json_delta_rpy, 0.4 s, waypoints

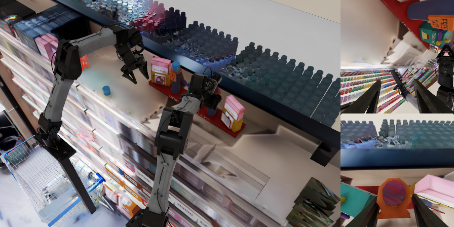R 597 -128 149, 84 -4 -55, -3 -100 2, 64. L 443 178 183, 5 -56 -83, 50 -70 50, 66. Camera -190 -532 1023, 50 42 -75, 64 -77 0

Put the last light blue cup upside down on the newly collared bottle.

{"right": {"position": {"x": -25.9, "y": 7.0, "z": 61.7}, "rotation": {"roll": 1.4, "pitch": -3.4, "yaw": 0.8}, "grip": 0.70}, "left": {"position": {"x": -21.7, "y": 58.0, "z": -13.8}, "rotation": {"roll": 12.2, "pitch": -4.8, "yaw": -3.4}}}
